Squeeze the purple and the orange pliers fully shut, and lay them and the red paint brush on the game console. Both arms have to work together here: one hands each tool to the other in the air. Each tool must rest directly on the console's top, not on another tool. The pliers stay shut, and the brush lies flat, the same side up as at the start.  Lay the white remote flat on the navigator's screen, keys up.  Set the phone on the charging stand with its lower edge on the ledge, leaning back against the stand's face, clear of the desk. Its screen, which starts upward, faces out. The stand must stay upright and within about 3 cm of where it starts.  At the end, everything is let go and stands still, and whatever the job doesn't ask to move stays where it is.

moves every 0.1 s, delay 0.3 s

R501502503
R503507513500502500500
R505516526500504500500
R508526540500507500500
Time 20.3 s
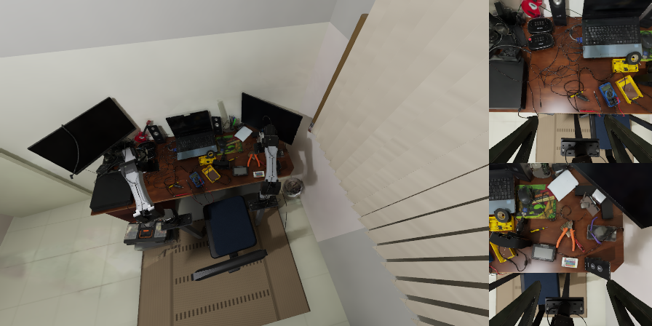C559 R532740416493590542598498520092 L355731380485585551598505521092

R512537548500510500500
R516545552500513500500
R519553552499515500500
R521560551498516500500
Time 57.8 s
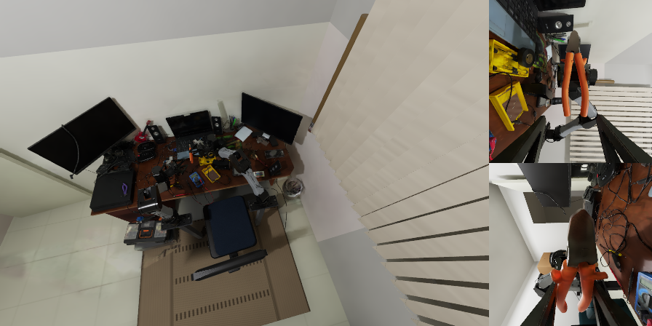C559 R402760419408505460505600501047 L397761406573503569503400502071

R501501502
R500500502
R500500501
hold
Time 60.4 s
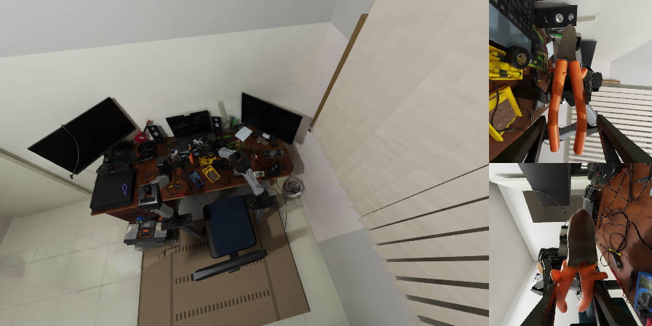C559 R402760419409506460506600501047 L405758415576510564506401508071

L500500500501500500460
L500500500501500500460
L500500500500500500460
L500500499500500500460
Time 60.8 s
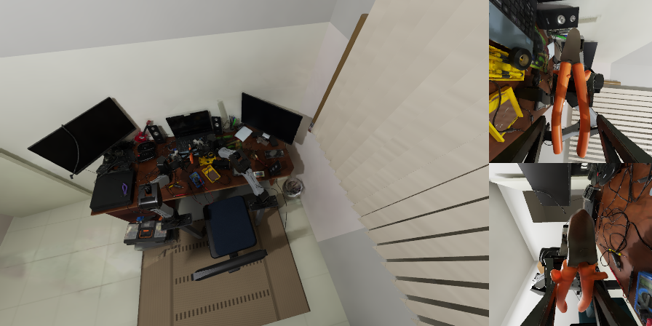C559 R402760419409506460505600501047 L405759416576510565507401508062

L500499499500500500460
hold
hold
hold
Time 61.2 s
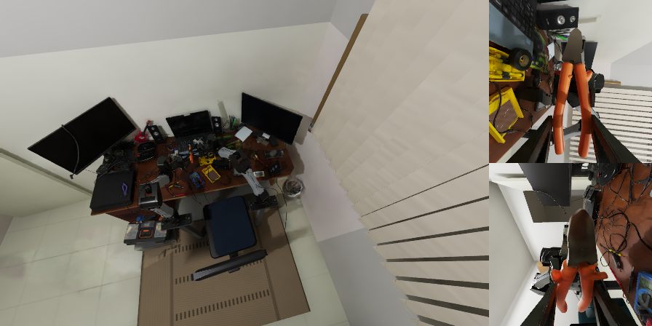C559 R402760419409505460505600502047 L405759416576510565507401508052

hold
R500501500500500500516
R501501500500500500516
R501501500500500500514
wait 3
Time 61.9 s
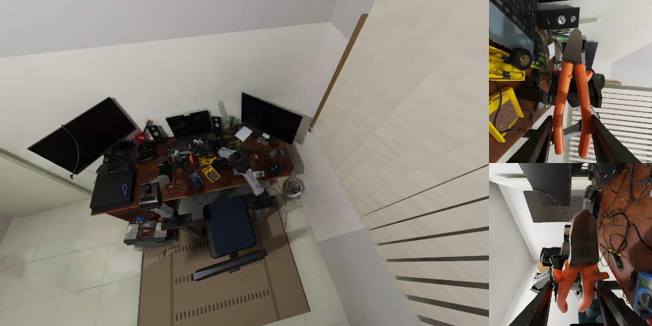C559 R402760419409505460505600502061 L405760416576511565507401508052

R505501502
R509501503
R516502505
R524501507499501499500
R532498510501505498500 L494499497502498502490
R537494510503509497500 L487498495503495504490
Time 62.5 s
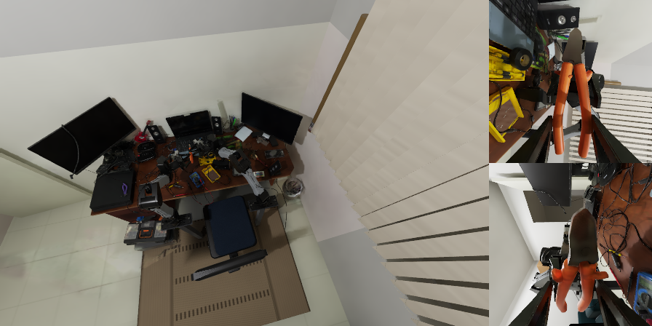C559 R402760419409505460505600502061 L405760416575511565507401508052

R538492508507512496500 L476500491505491507490
R535488507511514496500 L465505488506487510490
R534488508515515496500 L458509486506485513490
R534491511516516496500 L457509486507484515490
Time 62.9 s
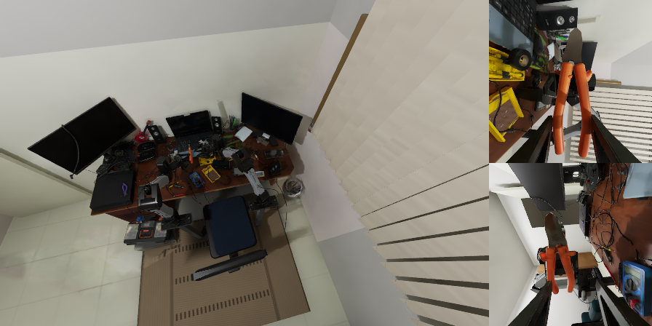C559 R412765422407510465511599497061 L403758415574511566509401507052

R535495513517516494500 L457508485508484517490
R535498513517515493500 L457508485507484518490
R535498512519514492500 L457509485506484519490
R536497512519513491500 L457509485505484520490
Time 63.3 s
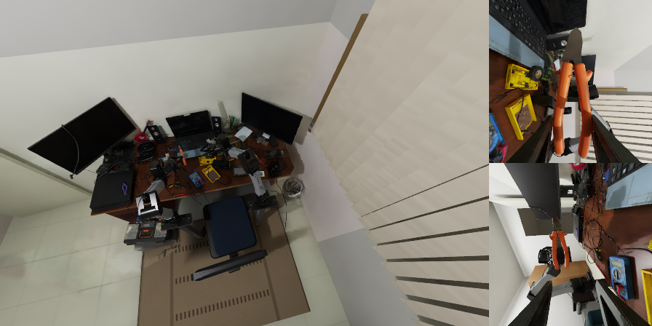C559 R423764424404519479518598504061 L390758410561515578519402504052

R536498512520512490500 L457510485504485520490
R536498512520512490500 L456510485503485520490
R536500512520511488500 L456511486501486520490
R536502512519510487500 L457512485500486520490
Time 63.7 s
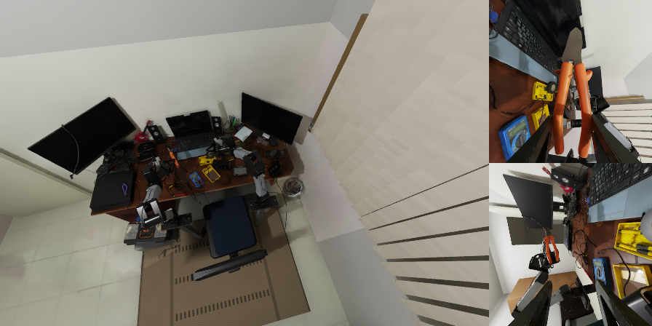C559 R434765427405531496530595513061 L376758404543520588536407503052

R536503513519508486500 L457511486498487520490
R536504512519507485500 L456509486497488520490
R536505511518506484500 L455506487496489520490
R537505510517506483500 L454499489497490521490
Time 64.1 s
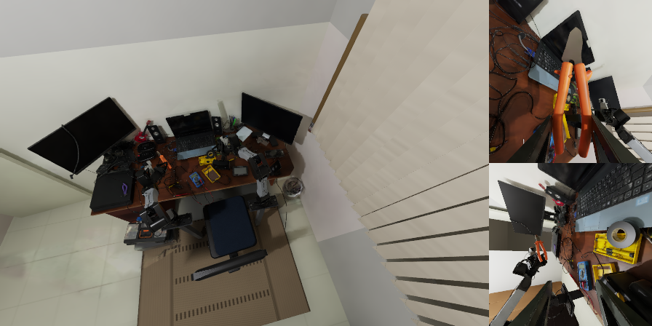C559 R445767431410542511543587524061 L362759399524526594551415511052

R537505510517505482500 L453494490497491521490
R538506510516504481500 L453496490495492520490
R538507509515502481500 L453500489492493518490
R538506509514501480500 L453503488490493517490
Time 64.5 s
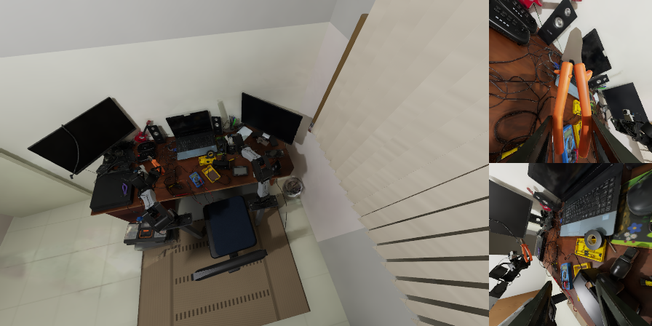C559 R456769434419554523558575532061 L349762392506535593562425524052

R537505508514500480500 L453503487490494517490
R536502509514499480500 L453503487489495516490
R536500510513498480500 L454504486488497515490
R536499511512498479500 L454505485487498514490
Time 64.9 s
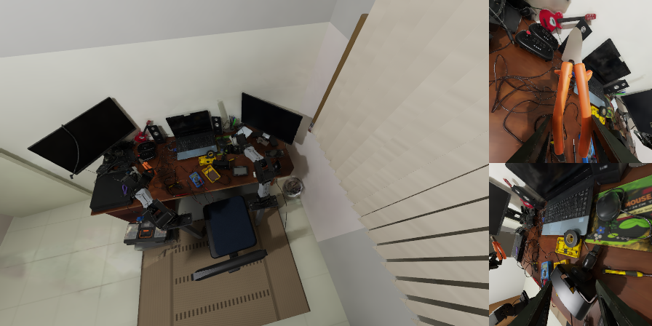C559 R468774436431566530572558537061 L335763387492544589569438537052

R535496513512496479500 L454505484487499513490
R533493515512495480500 L454506484487500512490
R533494515510494480500 L454507484487502511490
R533498515508494479500 L455508483486503510490
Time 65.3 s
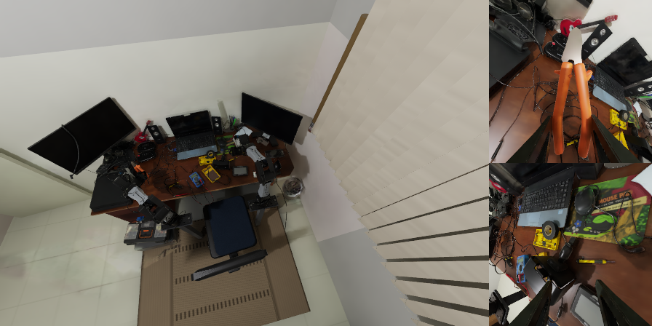C559 R479780436446578533582539542061 L322764382481555582574453549052

R532501515506493479500 L455508483486504509490
R532506515503492479500 L455508484486505509490
R533509513501492479500 L455509484487506508490
R532508514500491479500 L455511484487507508490
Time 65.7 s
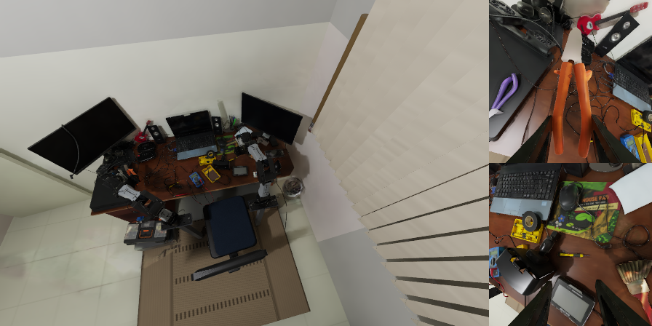C559 R490780438461585535585519549061 L309766376476565572577467555052

R532507513499490480500 L455512484487508507490
R531507514499489480500 L456512484487509506490
R532508513498489481500 L456512484487510506490
R531508512497489481500 L455512483487511507490
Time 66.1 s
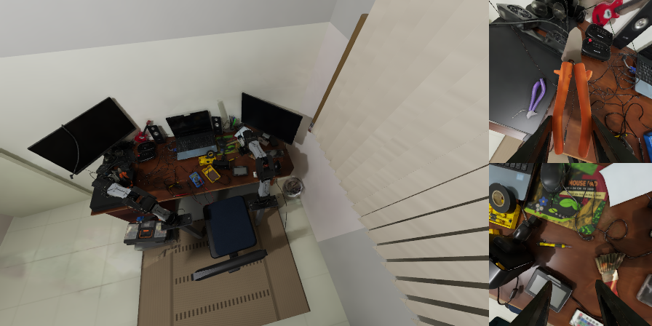C559 R500784440477593530583503555061 L296769370475574563581480555052

R531508512495488482500 L455513483488511507490
R531508511494488483500 L456515483488512506490
R529512511493488484500 L458516483489512505490
R526514510493489486500 L461516484490512505490
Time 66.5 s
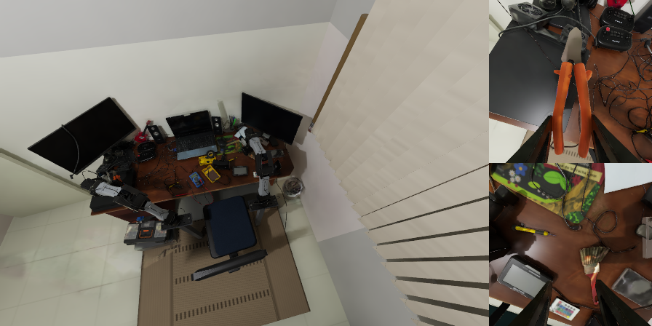C559 R509787442492597523576492564061 L283771365476581554586492550052

R520512509494492489500 L470514487492510504490
R515511507495494492500 L477517490494508503490
R512510506496496494500 L483520493496506502490
R509510505496497496500 L486522494497505500490
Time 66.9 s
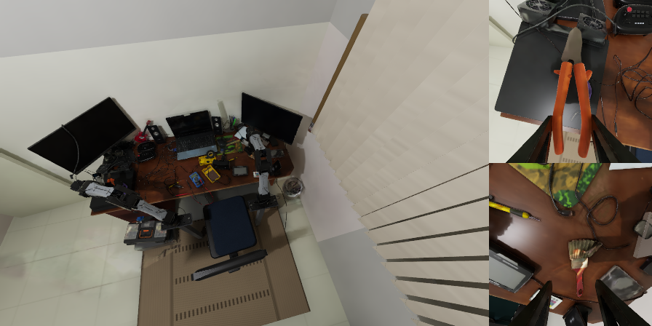C559 R517791445503599514567487574061 L270774361477585547591502540052

R508509505496498497500 L487522494498504499490
R507507505497499497500 L487519494
R506506504498500498500 L490517496
R505505503 L493517497
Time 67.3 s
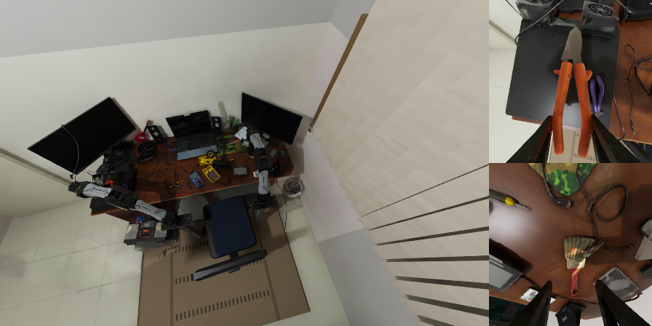C559 R520795445508599510562487577061 L266777359477587543594508534052

R505506503498500498500 L494518498501500499490
R505508503497500498500 L496520498
R505507503497500498500 L500523497500500496490
R504504504 L503524496500500494490
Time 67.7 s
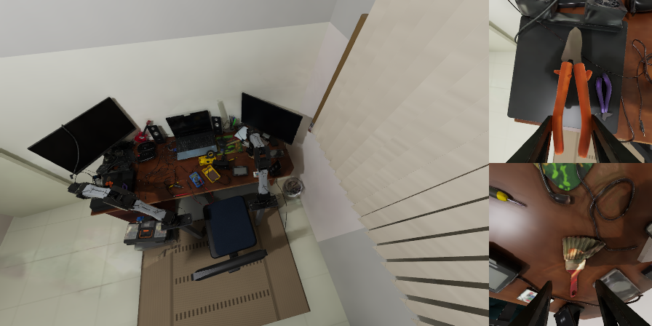C559 R520797446509599508561488578061 L264779358476587543594510532052

R504500504 L503522496500500494490
R503499504 L503521497500499494490
R503500503 L503521496500499494490
R504500503 L503521496500499494490
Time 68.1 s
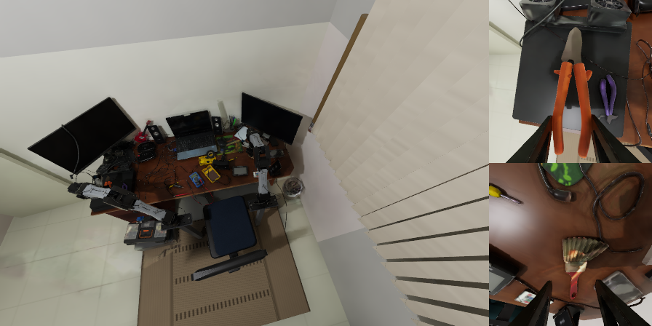C559 R521799446510599506561489579061 L262779359474586543594513531052

R503501502 L503519497501499494490
R502501501 L502512499501499496490
L502504501
L501498503
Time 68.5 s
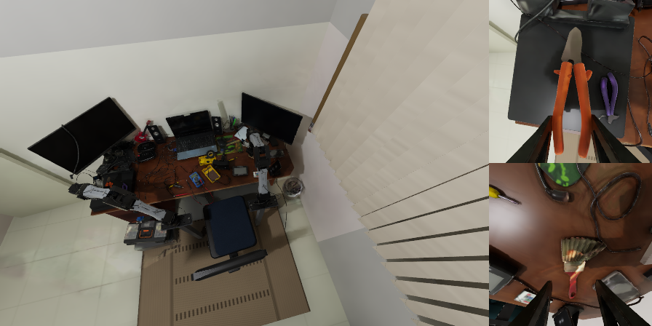C559 R521799446511599506561489578061 L263782358476587542594510531052

L501497503
L500497502
L500498501
L500498501
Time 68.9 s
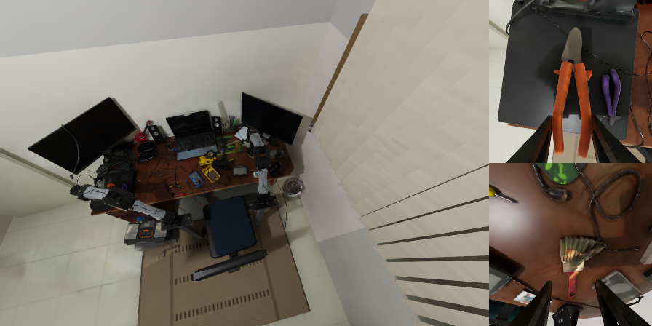C559 R522799446511599506561489578061 L263785357478588543595508532052

hold
hold
hold
hold
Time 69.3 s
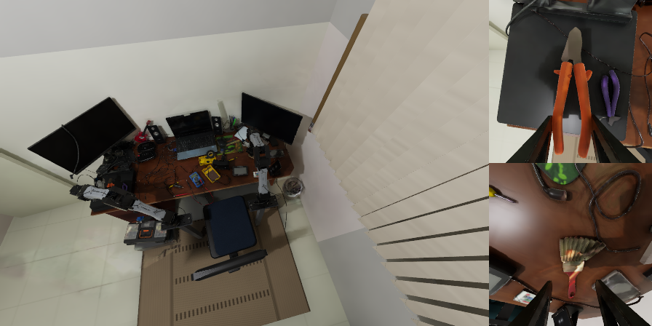C559 R522799446511599506561489578061 L263785357479588543595507532052

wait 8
R503504499498501500500 L499503499499501500490
R505509499497502500500 L498507499498501499490
R506516498495503500500 L497514499497501497490
R505518498495502500500 L497519498497500496490
R504517498496502500500 L496521498497500496490
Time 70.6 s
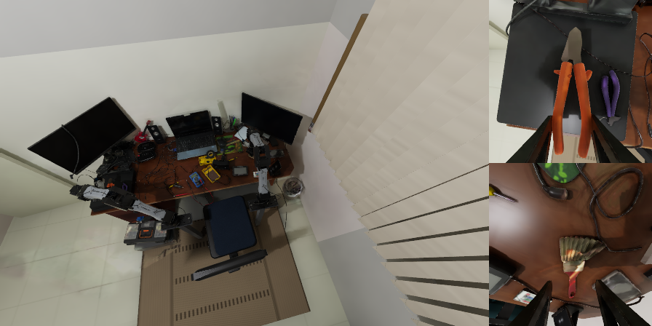C559 R522799446511599505561489578061 L263785357479588543594507532052

R502514499497502500500 L496518498497500497490
R501511499497501500500 L495514498497501498490
R501510500 L495511498
R500509501498501500500 L495510499
